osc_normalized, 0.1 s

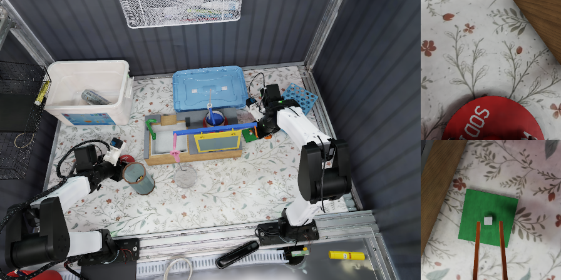R 364 -263 84, 27 11 -96, 41 -91 1, 30. L 313 271 29, 56 -32 -77, -50 -87 0, 48. Camera -91 -49 923, 46 -3 -89, -10 -99 -2

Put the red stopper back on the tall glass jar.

[0.000, 0.000, 0.000, 0.000, 0.000, 0.000, 0.35, 0.000, 0.000, 0.000, 0.000, 0.000, 0.000, 0.19]
